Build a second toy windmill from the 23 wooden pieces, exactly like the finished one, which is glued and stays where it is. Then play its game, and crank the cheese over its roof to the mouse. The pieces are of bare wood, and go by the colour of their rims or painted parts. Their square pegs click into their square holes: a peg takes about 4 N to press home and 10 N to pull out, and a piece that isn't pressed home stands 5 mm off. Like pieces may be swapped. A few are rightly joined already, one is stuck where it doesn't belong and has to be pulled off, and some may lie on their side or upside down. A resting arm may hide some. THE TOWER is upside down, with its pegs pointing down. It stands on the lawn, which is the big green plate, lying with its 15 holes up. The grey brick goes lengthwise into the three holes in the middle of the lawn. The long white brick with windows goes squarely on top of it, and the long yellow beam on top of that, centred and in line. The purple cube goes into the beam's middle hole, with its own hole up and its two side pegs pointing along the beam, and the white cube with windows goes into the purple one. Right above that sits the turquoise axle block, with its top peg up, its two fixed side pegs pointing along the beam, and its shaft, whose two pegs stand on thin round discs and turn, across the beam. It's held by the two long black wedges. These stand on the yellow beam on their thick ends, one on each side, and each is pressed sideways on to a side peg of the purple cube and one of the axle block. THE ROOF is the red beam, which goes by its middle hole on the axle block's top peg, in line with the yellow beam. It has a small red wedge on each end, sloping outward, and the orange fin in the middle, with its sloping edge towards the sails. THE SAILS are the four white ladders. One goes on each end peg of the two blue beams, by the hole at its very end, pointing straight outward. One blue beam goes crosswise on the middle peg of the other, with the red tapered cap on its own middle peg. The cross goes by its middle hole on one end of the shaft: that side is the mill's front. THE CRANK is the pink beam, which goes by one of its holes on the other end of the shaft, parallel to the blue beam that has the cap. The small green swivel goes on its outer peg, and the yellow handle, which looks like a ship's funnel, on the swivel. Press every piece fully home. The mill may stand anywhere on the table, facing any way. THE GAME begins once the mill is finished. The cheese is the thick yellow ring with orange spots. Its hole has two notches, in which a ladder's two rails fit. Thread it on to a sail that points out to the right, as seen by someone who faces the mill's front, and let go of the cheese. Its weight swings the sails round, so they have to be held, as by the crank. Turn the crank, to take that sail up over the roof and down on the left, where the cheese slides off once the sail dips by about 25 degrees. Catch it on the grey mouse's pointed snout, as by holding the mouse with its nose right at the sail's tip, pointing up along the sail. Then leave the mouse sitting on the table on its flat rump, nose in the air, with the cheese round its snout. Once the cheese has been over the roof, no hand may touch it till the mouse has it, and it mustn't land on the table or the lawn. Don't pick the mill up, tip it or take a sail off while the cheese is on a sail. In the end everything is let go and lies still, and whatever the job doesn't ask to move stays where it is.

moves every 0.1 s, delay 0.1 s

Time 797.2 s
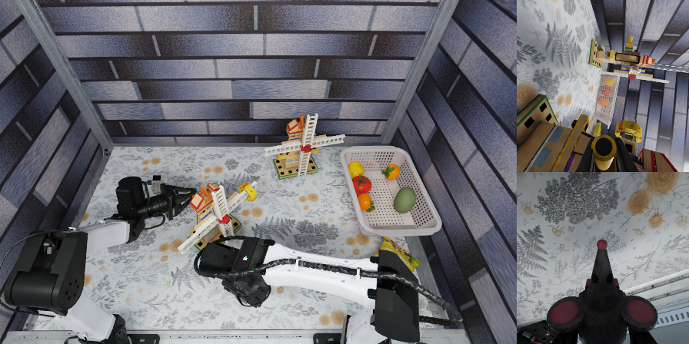C551 R499686309490598517587517455041 L453685379580525554517403520017

R574436514521492503490 L507496509
R552447505523491505490 L508495509
R532457499525492506490 L507494509
R500475492524494507490 L507492509
R478488490523496508490 L507491509
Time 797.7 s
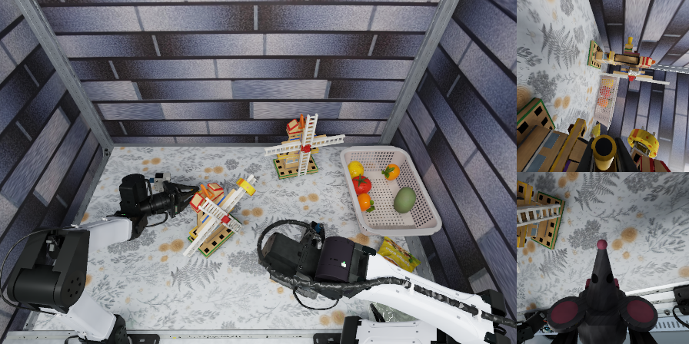C551 R517667308477588541589536472041 L454684381580526554517404520017

R449501494523501511490 L507489509
R428506499523505516490 L507488509
R413511506522507519490 L507487508
R405513509520507521490 L507485508
R403511513517506523490 L506484507
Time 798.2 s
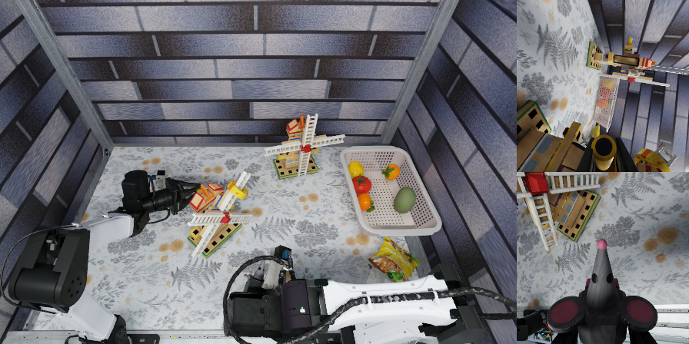C551 R493677304472575560589544486041 L456683382580527554518404521017

R402507513515505523490 L505482507
R401508513514504522490 L505481505
R398506512513503521490 L504479505
R400502513514502522490 L503477504503499498490
R404501514514502522490 L502475502503499498490
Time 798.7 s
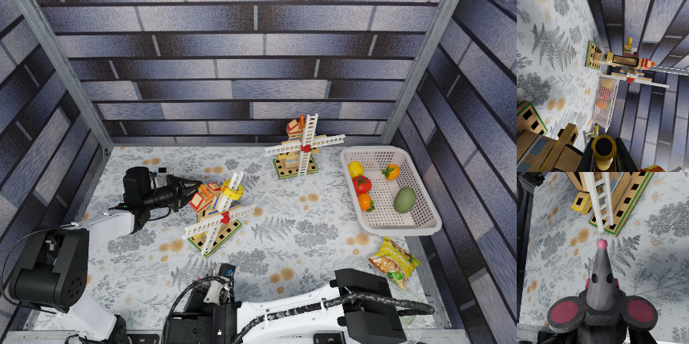C551 R458693306465562570582557491041 L457681383580528553519404522017

R423496516514503521490 L501473501503499498490
R439491517513504520490 L500471500503500498490
R466481519510504516490 L500468499504500498490
R484476521508503513490 L499467498505501498490
R496474522506503510490 L499468496505501497490
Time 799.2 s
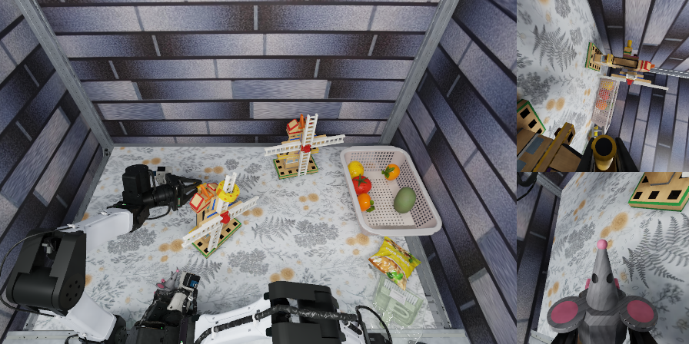C551 R439699309457548577573569498041 L456679383579529555519405524017

R502479522504503507490 L499470495504502497490
R502478516503502506490 L498473493503502497490
R499474511503501507490 L498476492503502498490
R497473507502501508490 L498479490502503498490
R496474507502501508490 L499483489501503498490
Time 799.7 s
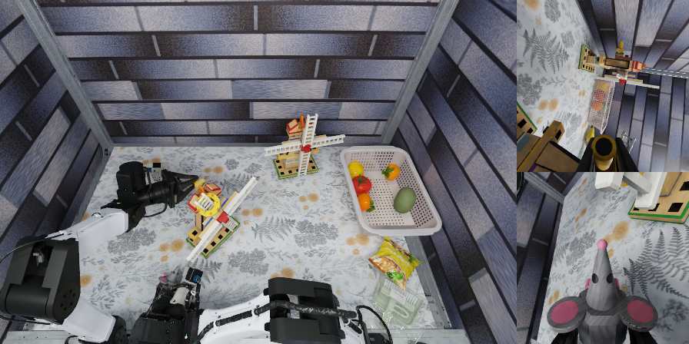C551 R440700312458546578572569498041 L455673383578527557518404520017

R496475507502501507490 L498487489500504498490
R497475507502501507490 L498490489500503498490
R497476507502501506490 L498491488500503499490
R498476507502501506490 L498493488500503499490
R497476507502501506490 L497494488
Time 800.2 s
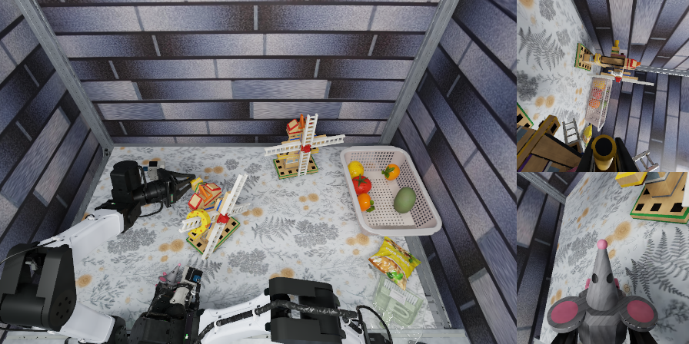C551 R440699312457546578572569498041 L453670381579526556517404520017

R497476507502502506490 L497496489
R497476507502502506490 L498497489
R497476507502502506490 L498498489
R497476507502502506490 L498499490
R497476507502502506490 L498500490
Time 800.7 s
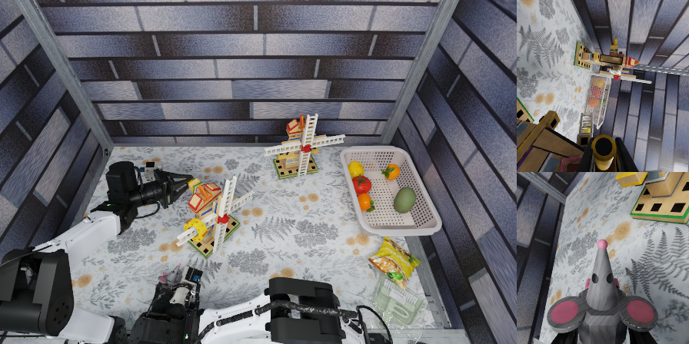C551 R440699313458546578572569499041 L452669379579525556517403520017

R497477507502501506490 L499500491
R497481506501501505490 L500500492
R497487503501501504490 L501500493
R497494501 L501500493
R497496500 L501500493
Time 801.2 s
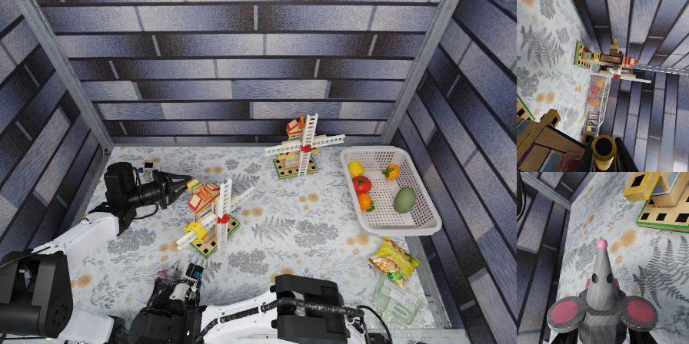C551 R440694314457543579569572498041 L451669379579525556517403520017

R496496500 L501500493
R496496500 L501500493
R496496500 L501500493
R496496500 L501501494
R496496500 L502501495
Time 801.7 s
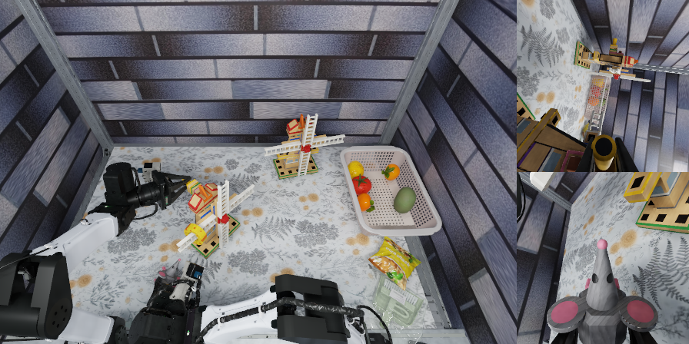C551 R440694314457543580569572498041 L451669378579525556517403519017

R496496500 L502501496
R497497500 L502501498
R498498500 L502501498
L502501498
L502501498
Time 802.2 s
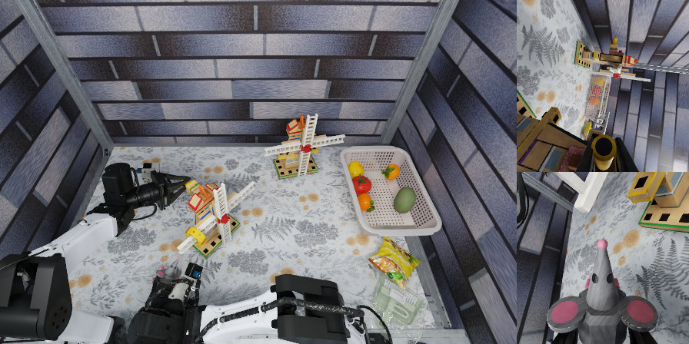C551 R440693314456542580568573499041 L451669377580525555517403519017

L502501498
L502501498
L502501498
L502501498
L502501498
L502501498
L502501499
L501501499
L501501499
L501501499
L501501499
L501502499
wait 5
R501501500 L500501500
R503501500500499500490 L499501499
R505501500501498499490 L498501498
R507502500 L498501498
R509504500 L497501498
R509504500500498498490 L496501498
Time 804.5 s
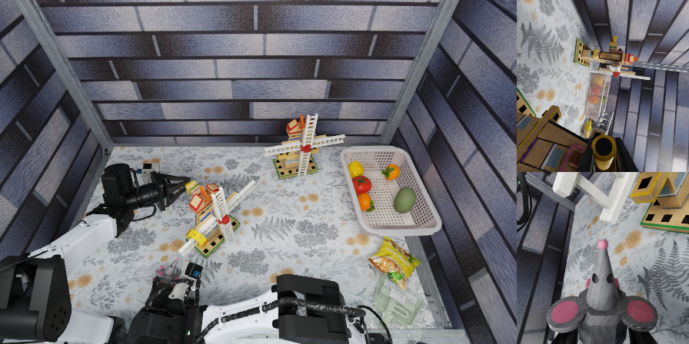C551 R440693314456541580568573500041 L451668377580524555517403519017

R509504500500498498490 L496501498
R509504499501497498490 L496501498
R507504499 L497501499
R505504498 L497501500
R504503499 L498501500
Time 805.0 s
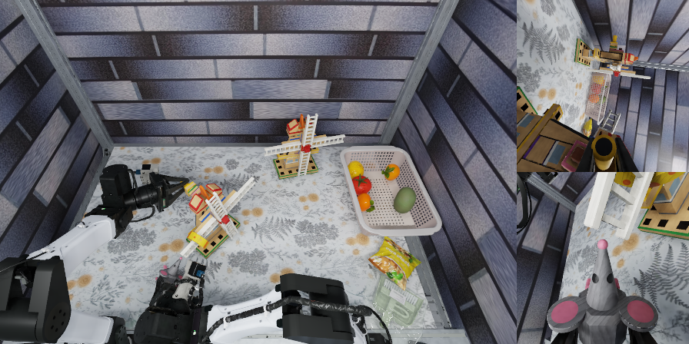C551 R442693315455540580569573502041 L450669376580524555517403519017

R504504499 L498501500
R504505499 L498501500
R504505499
R504505498 L498500501
R505505498
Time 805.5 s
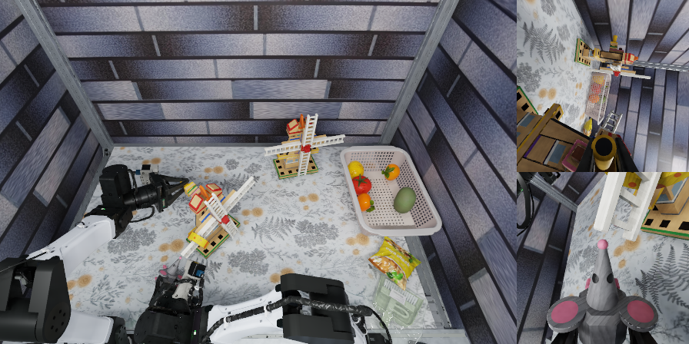C551 R441692315455540580568573503041 L450669376580525555517403519017

R504505498
R505505498
R505505498
R505505498
R504505498
R505506498
R503505499
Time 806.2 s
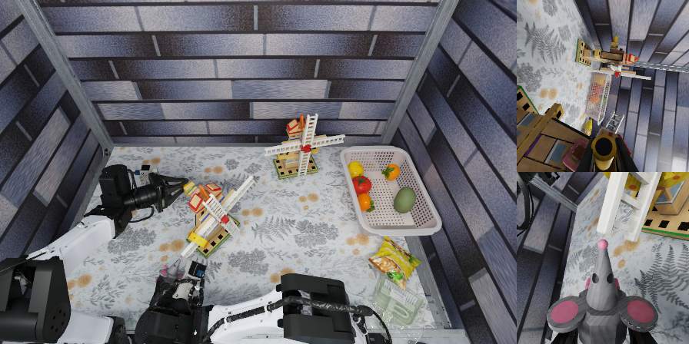C551 R442693315455540580569573503041 L449669376580525555517403519017

R503504499
R502504498
R502504498
R502504499
R502504499
R502504498
R502504498
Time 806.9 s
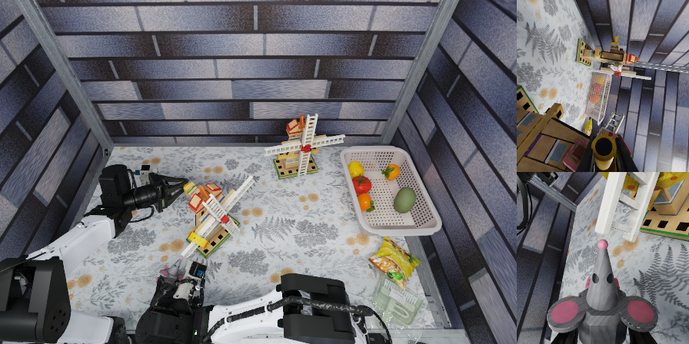C551 R442693315455540580569573503041 L449669376580525555517403520017

R502504499
R503507500500499498490 L500499500
R504511501502499496490 L499500500
R504514503503499495490
R504516504504499495490 L499500499
R505517504504500495490
R505519504504500494490
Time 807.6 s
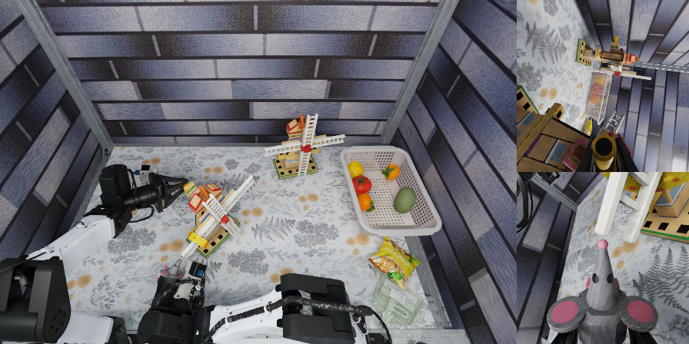C551 R443693315454538580570571506041 L449669376580525555517403520017

R505521504504501493490 L499501498
R505523504504501493490 L498501498
R505524504503501493490 L499501498
R505522503503501494490 L499501498
R505519502502501495490 L499501498
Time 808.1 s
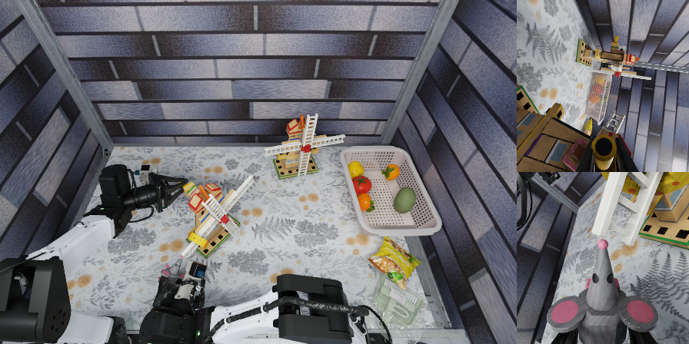C551 R443695316455537581571569508041 L449669376580525555517403520017

R505518501501501495490 L499501498
R505518501501501495490 L499501498
R505518501501500495490 L499501498
R504518501501500495490 L499501498
R504519501500500495490 L499501498
R504518501500501496490
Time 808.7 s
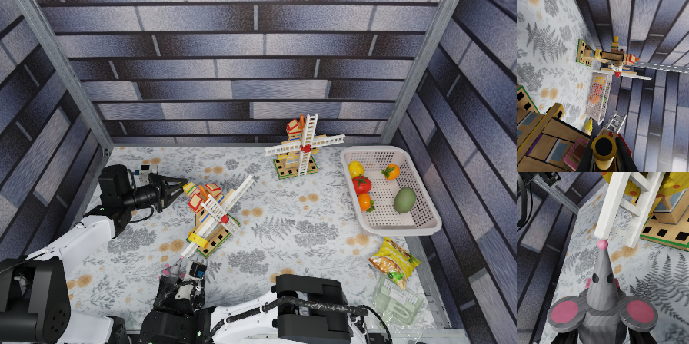C551 R443695316455536582572569509041 L449669376580525555517403520017

R504518501500501496490
R504518501500501496490
R504518501500501496490
R504518501500501496490
R504516501500501496490
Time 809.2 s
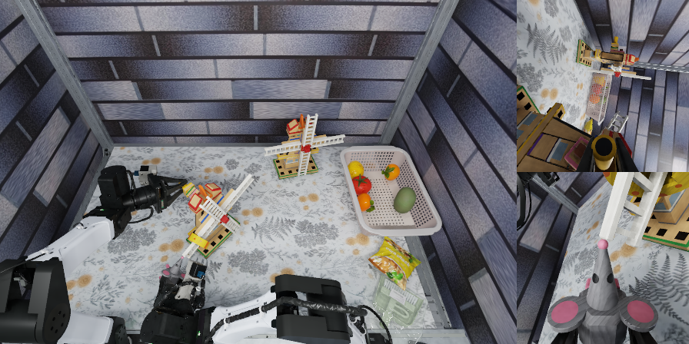C551 R443697316456537582573568509041 L449669375580525555517403519017

R503510501
R502504500
hold
hold
hold
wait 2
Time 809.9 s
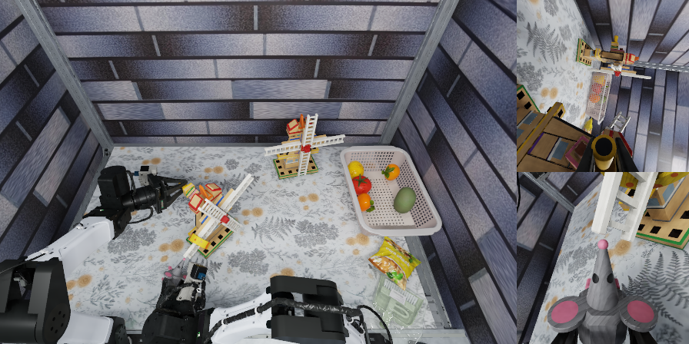C551 R444699317457537582574567508041 L449669375580525555517403519017

hold
R502505501
R502507502
R503509502501499499490 L500500500
R501509503
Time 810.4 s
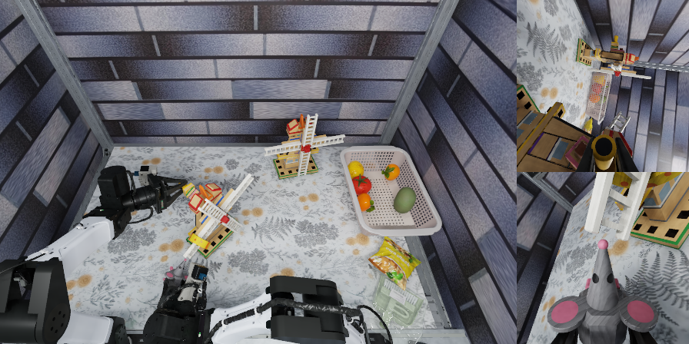C551 R445701317458538582575566508041 L449669375580525555517403519017

R500508503502499500490 L499500499
R499507504
R499503503
R498500502
R497498501
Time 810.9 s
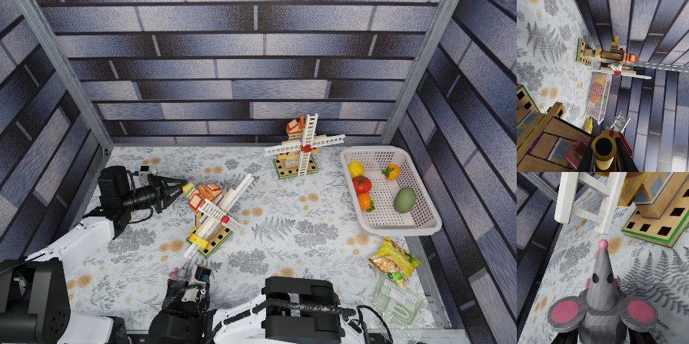C551 R446704318458537583575565509041 L449669375580525555517403519017

R497498501
R497498501
R498499501
R498499501
R498499501
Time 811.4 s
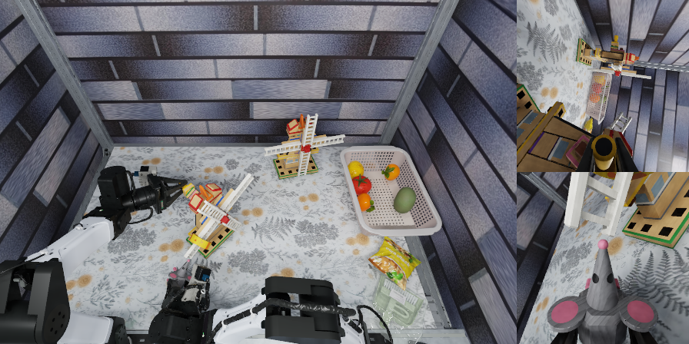C551 R446704318458537583575566509042 L449669375580525555517403519017

R498499501
R498499501
hold
hold
hold
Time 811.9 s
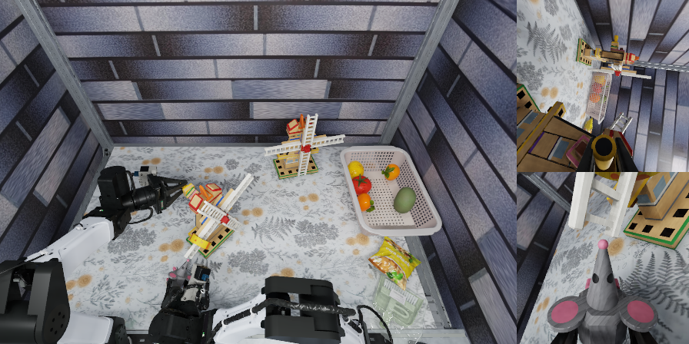C551 R445703318457536583575566510042 L449669375580525555517403519017

hold
R500502500 L499501500
R500503501 L499501499
R501504501
R501505501 L500500499
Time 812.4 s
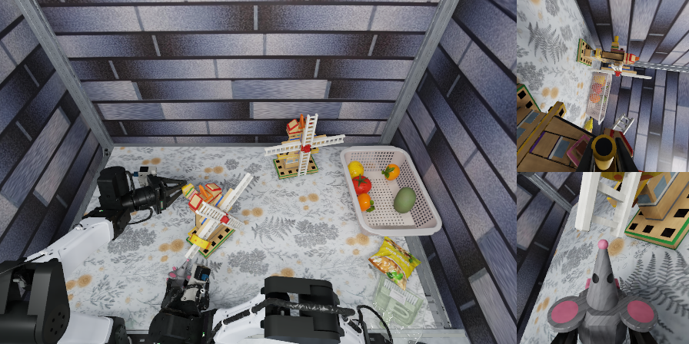C551 R445704318457536583575566510042 L448670375580525555517403520017

R501503501
hold
hold
hold
hold
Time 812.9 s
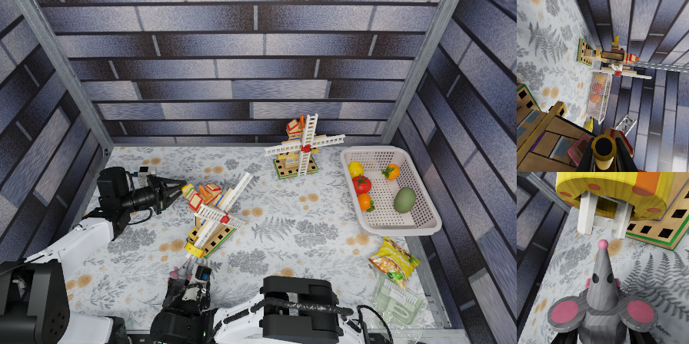C551 R446705319458536583575566510042 L448670375580525555517403519017

hold
hold
hold
hold
hold
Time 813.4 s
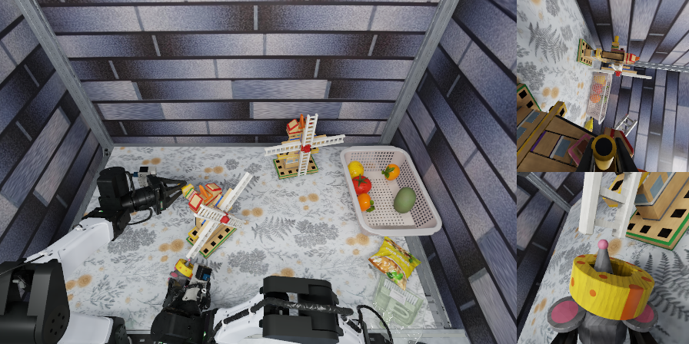C551 R446705319457536583575565510042 L448670375580525555517403519017

hold
hold
R496499495
R493498492
R490497488499497497490
R488495485498494495490
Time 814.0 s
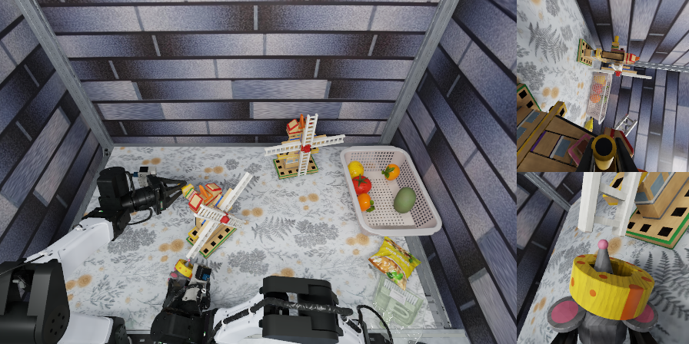C551 R445705318458537583576564510041 L448670375580525555517403519017

R492495484496485492490
R497496485495477488490
R503494489496471487490
R504488491497469489490
R503486494499467492490
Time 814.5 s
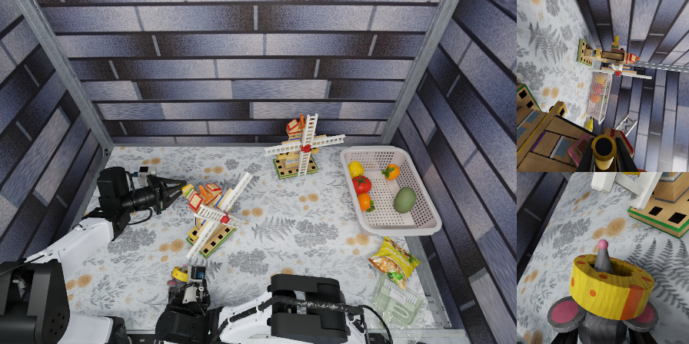C551 R447708315447550569581552525041 L448670375580525555517403519017

R501486492500466495490
R500486489502464498490
R499484488504464501490
R497482488506463504490
R496479488508463506490
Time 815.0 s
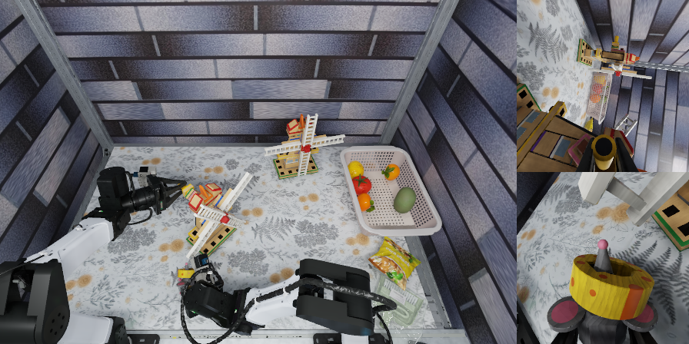C551 R454711315432558545572544554041 L448670375580525555517403519017

R496477488509463509490
R497476487511464510490
R497476486513464512490
R497476486514464513490
R498476486516464515490
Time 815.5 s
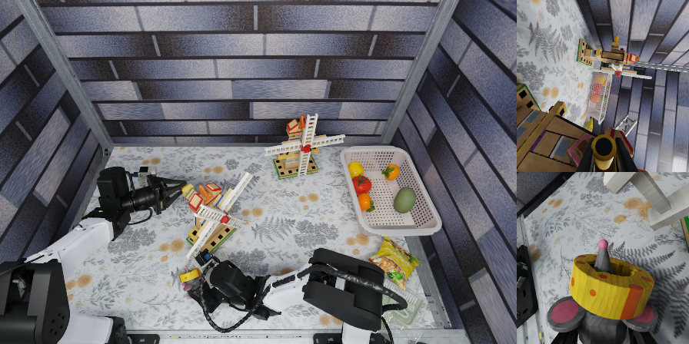C551 R457711315418553521545539580042 L448670375580525555517403519017

R498476486517464517490
R498476486518464519490
R498479485519464519490
R499483484520465519490
R500484483520466520490
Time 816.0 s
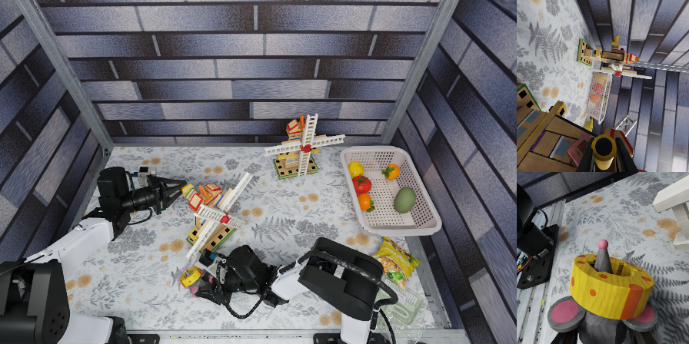C551 R459709315408539497509527596042 L448670375580525555517403520017

R499485484519469520490
R499485485518471520490
R498486486515477518490
R496487489513481516490
R495488491510487513490
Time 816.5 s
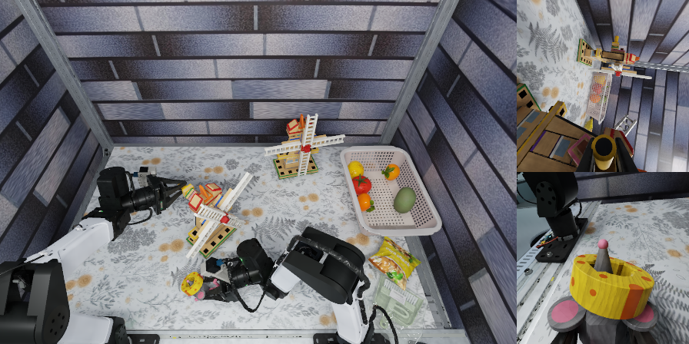C551 R461710312407528477479510597042 L448670375580525555517403520017

R494489494507490510490
R495489495504493508490
R495489497503495506490
R496489497502496505490
R496489498501496505490
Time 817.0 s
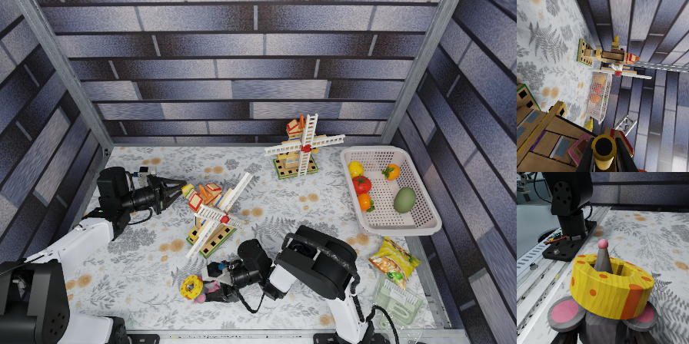C551 R460710312407524474474505597042 L448670375580525555517403520017

R496490498501496504490
R496490498501496504490
R496490498501496504490
R496491498500496504490
R496491498500496504490
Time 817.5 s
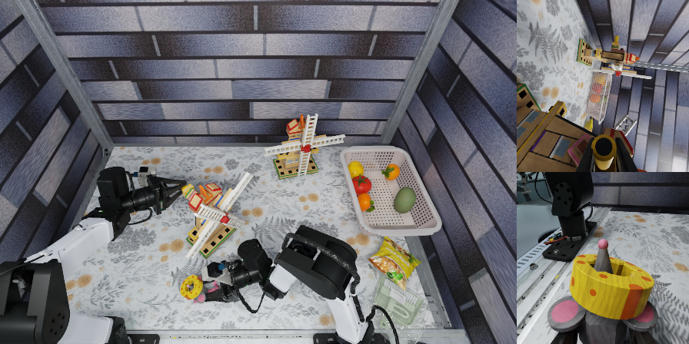C551 R460710311407524474474504596042 L448670375580525555517403520017

R496491498500496504490
R496491498500497504490
R496491498500497504490
R496491498500497503490
R496492498500497503490
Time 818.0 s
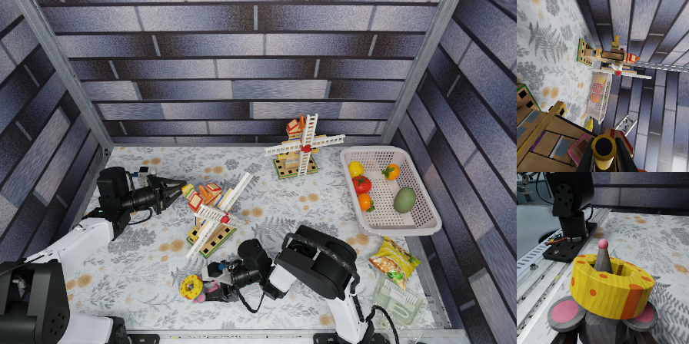C551 R460710312406523474474503596042 L448670375580525555517403520017

R497492498500497503490
R497492498500497503490
R497492497500497503490
R496492498500497503490
R496492498500497503490
R497492498500497503490
R496492498500497503490
R496492497500497503490
R496492497500497503490
R497496498500497503490
R497499498500497503490
R496502498500497503490
R496502498500497503490
R496499498500497504490
R496496498501497504490
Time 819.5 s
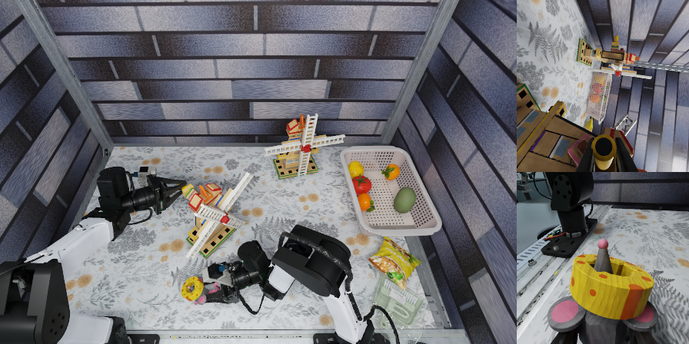C551 R460713311406523473474504596042 L448670375580525555517403519017

R496497498500497503490
R496498498500497502490
R497500498500497502490
R497501498499497502490
R497502497499497502490
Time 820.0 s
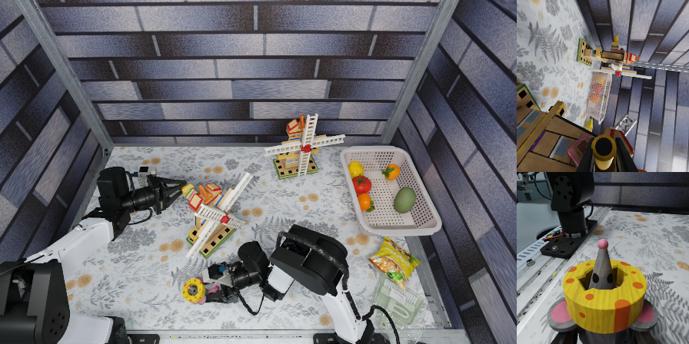C551 R460713312406522473473502596042 L448670375580525555517403519017

R498502497499497501490
R498502498
R499502497498498499490
R499502497498498499490
R499502497498498499490
R499502497498498499490
R499502497498498499490
R499502498498498499490
R499502498
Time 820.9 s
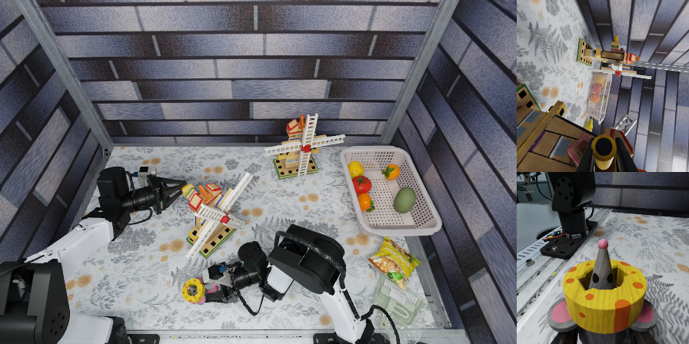C551 R459713312406521473472501596042 L448669375580525555517403519017

R500502498
R500502498
R500502497
R500502497
R501502498
R501502499
R501502498
R501502498
R501502498
R501502498
R500502497
R500502497
R501502498
R501502498
R501502498498499500514
R501502498498499500507
R501502498498499500507
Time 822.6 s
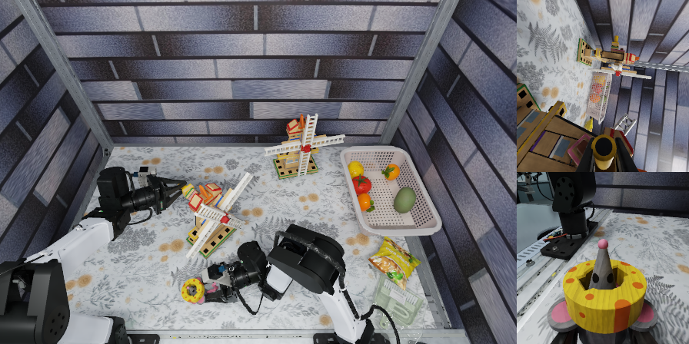C551 R459714311406521472471502596051 L448669375580525555517403519017

R500499498
R500496499
R499496499
R499496499
R499496499500499501531
R500496499500499501531
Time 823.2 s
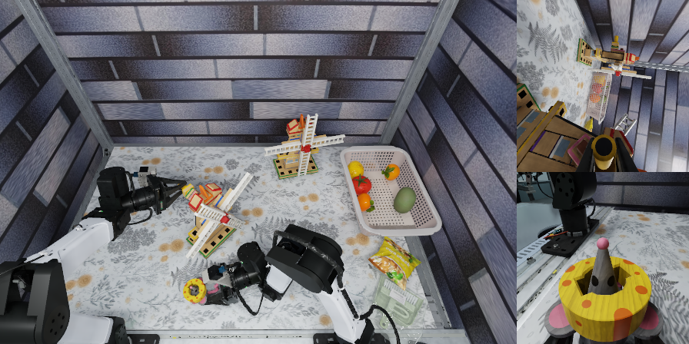C551 R460714311407522471471503596062 L448669375580525555517403519017

R499496499500500501518
R499496499
R499496500
R500496501
R500496501
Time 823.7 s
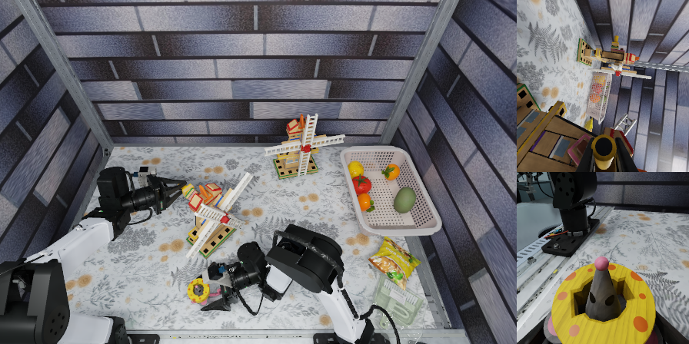C551 R460714311407522471471503596080 L448669375580525555517403519017

R499496500
R499496500
R499496500
R499496500
R499496500
R499496500
R500496501
R500496501
R500496501
R499496500
R499496499
R499496500
R500496501
R501496501500500501512 L500500500500500500529
R503495501500500501512 L500500500500500500529
R509494503500500501507 L498500499500500500523
R516492504 L494500500
R525489506 L488499498
